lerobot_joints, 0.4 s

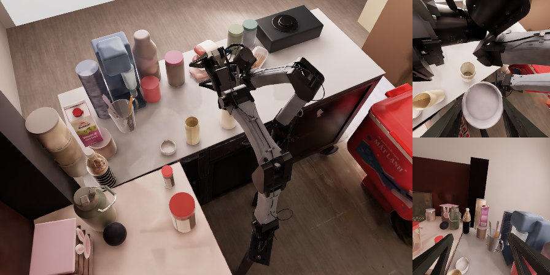R joints -18 78 38 64 -57 13, 372 -198 331, 74 63 22, 62 -77 12, 92. L joints -49 100 112 -68 32 19, 206 -152 301, -9 -69 -71, -97 -12 23, 61. Camera 125 590 1209, 14 -51 -85, -96 -26 0
{"right_j1.pos": -18.5, "right_j2.pos": 78.0, "right_j3.pos": 38.3, "right_j4.pos": 63.9, "right_j5.pos": -56.6, "right_j6.pos": 13.1, "right_grip.pos": 100, "left_j1.pos": -49.2, "left_j2.pos": 100.5, "left_j3.pos": 111.7, "left_j4.pos": -67.9, "left_j5.pos": 31.6, "left_j6.pos": 19.1, "left_grip.pos": 67}

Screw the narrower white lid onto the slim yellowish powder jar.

{"right_j1.pos": -15.4, "right_j2.pos": 75.4, "right_j3.pos": 35.8, "right_j4.pos": 64.5, "right_j5.pos": -51.9, "right_j6.pos": 14.4, "right_grip.pos": 100, "left_j1.pos": -37.0, "left_j2.pos": 93.6, "left_j3.pos": 112.1, "left_j4.pos": -66.8, "left_j5.pos": 44.9, "left_j6.pos": -4.2, "left_grip.pos": 62}
